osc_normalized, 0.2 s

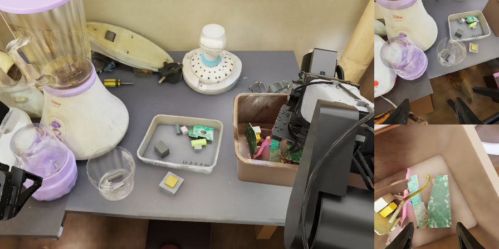R 355 -264 83, 34 -19 -92, -47 -88 1, 56. L 204 227 214, 59 -25 -77, -36 -93 3, 59. Camera -57 -20 665, 62 -2 -78, -3 -100 0

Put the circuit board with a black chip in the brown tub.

[0.026, 0.100, 0.152, 0.015, 0.032, 0.030, -0.18, 0.000, 0.000, 0.000, 0.000, 0.000, 0.000, -0.25]
